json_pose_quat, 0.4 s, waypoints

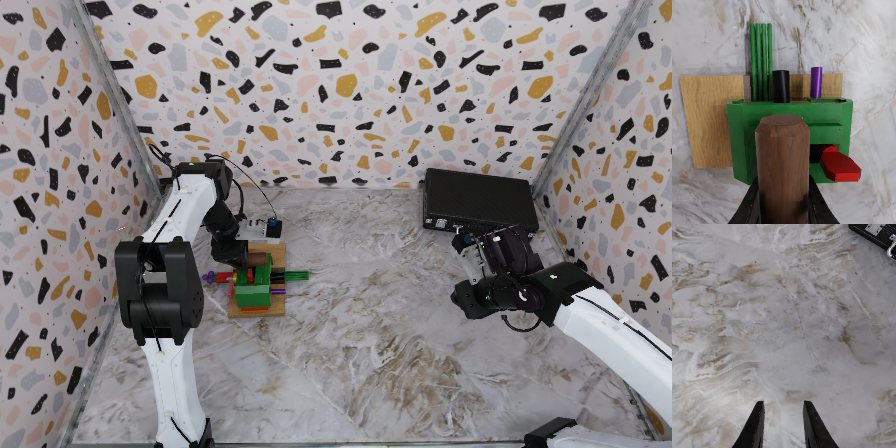R 276 -189 174, 48 20 -85, 39 -92 1, 28. L 401 266 119, -2 -27 -96, -100 -5 3, 30. Camera -136 88 848, 66 -4 -75, -2 -100 3
{"right": {"position": [0.276, -0.189, 0.174], "rotation": [0.050, -0.943, -0.192, -0.266], "gripper": 0.028}, "left": {"position": [0.401, 0.266, 0.119], "rotation": [0.103, 0.719, -0.682, 0.087], "gripper": 0.030}}

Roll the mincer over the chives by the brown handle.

{"right": {"gripper": 0.029}, "left": {"position": [0.414, 0.266, 0.106], "rotation": [0.088, 0.718, -0.684, 0.098], "gripper": 0.000}}
